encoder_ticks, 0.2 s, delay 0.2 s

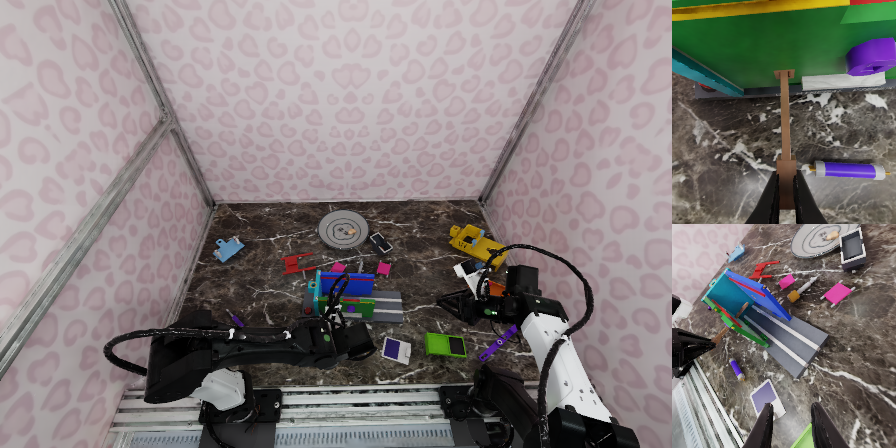R joints -17 51 36 -53 -55 -31, 206 -224 162, 43 72 -55, 56 -69 -46, 24. L joints -74 81 46 -42 -28 -65, 148 73 71, 50 -4 -87, -10 -100 0, 12. Camera -140 64 874, 66 -1 -75, -2 -100 0
1854,2628,2461,1446,1427,1696,24,1202,2972,2567,1575,1726,1309,12

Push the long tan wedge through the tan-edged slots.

1854,2628,2461,1446,1427,1696,24,1226,2988,2575,1591,1729,1324,0
